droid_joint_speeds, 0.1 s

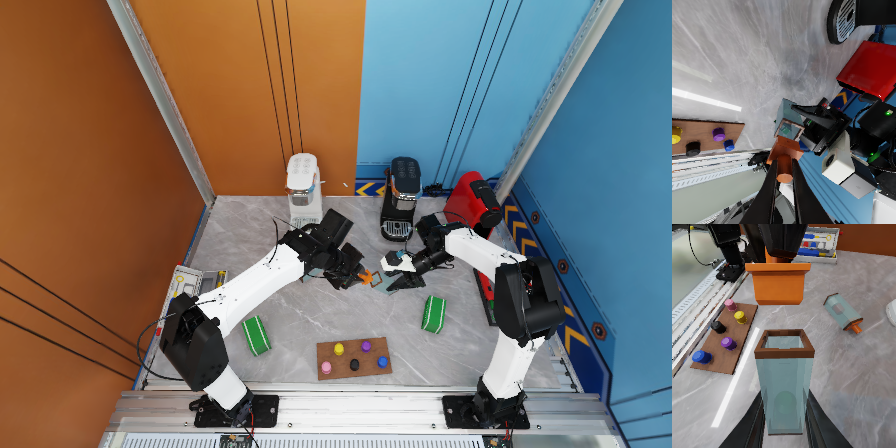R joints 16 108 78 -58 -52 -88, 299 -85 119, -19 76 -62, 97 25 1, 36. L joints -40 92 82 -46 21 -85, 273 -4 200, 15 -60 -78, 57 -60 57, 15. Camera -123 59 877, 64 1 -76, 1 -100 0

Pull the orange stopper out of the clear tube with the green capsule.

[-0.01, 0.01, 0.01, -0.01, 0.00, -0.01, 1.00, 0.01, 0.00, 0.00, 0.00, 0.00, 0.01, 1.00]
